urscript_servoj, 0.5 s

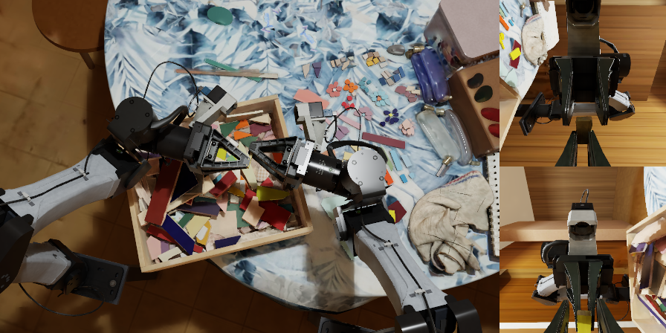R joints 27 91 42 49 -58 90, 287 -4 243, 8 100 0, -1 0 -100, 28. L joints -26 90 41 48 66 -89, 263 13 243, -4 -100 -1, 1 -1 100, 11. Camera 91 -43 984, 22 5 -97, 24 -97 0
servoj([0.4683, 1.5964, 0.7400, 0.8470, -1.0171, 1.5672]) # right
rq_move(178) # right
servoj([-0.4548, 1.5649, 0.7133, 0.8326, 1.1592, -1.5618]) # left
rq_move(224) # left

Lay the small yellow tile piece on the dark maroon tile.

servoj([0.4659, 1.5994, 0.7351, 0.8607, -1.0438, 1.5720]) # right
rq_move(177) # right
servoj([-0.4525, 1.5648, 0.7118, 0.8361, 1.1497, -1.5606]) # left
rq_move(237) # left
